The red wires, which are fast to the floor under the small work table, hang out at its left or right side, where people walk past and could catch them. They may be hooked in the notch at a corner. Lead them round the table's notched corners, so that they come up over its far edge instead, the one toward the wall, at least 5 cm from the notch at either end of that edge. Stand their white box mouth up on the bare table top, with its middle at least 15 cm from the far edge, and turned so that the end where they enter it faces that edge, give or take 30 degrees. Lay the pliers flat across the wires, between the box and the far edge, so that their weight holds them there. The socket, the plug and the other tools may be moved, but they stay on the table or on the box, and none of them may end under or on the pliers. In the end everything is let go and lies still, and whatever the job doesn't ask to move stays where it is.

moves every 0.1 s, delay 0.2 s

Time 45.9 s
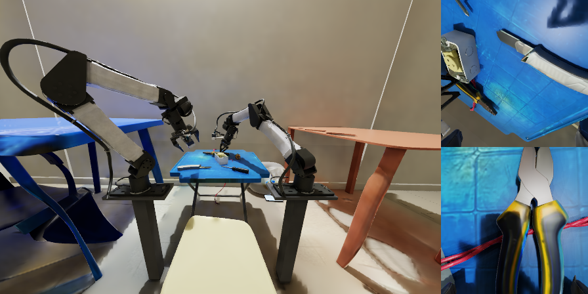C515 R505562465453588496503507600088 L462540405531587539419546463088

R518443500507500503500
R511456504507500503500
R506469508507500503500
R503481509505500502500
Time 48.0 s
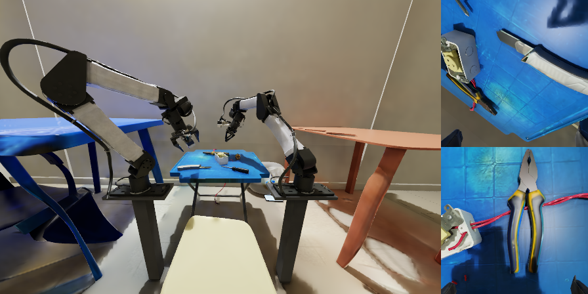C515 R511546465451587500503501600088 L462540405531587539419546463088

hold
hold
hold
hold
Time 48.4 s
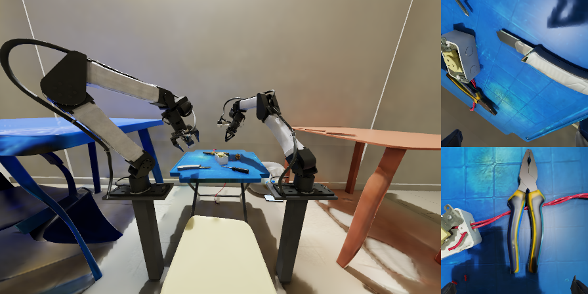C515 R511546465451587500503501600088 L462540405531587539419546463088

hold
hold
hold
hold
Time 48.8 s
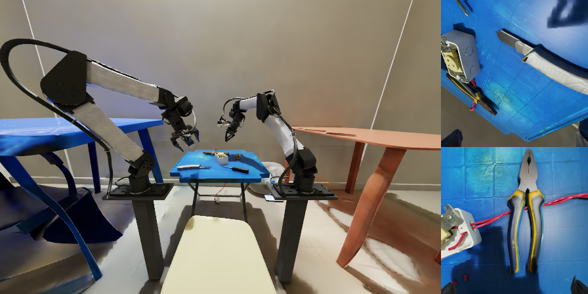C515 R511546465451587500503501600088 L462540405531587539419546463088

hold
hold
hold
hold
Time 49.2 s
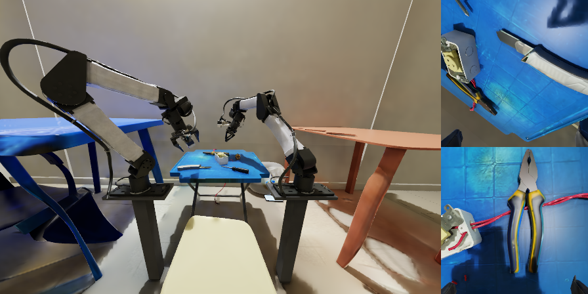C515 R511546465451587500503501600088 L462540405531587539419546463088

done
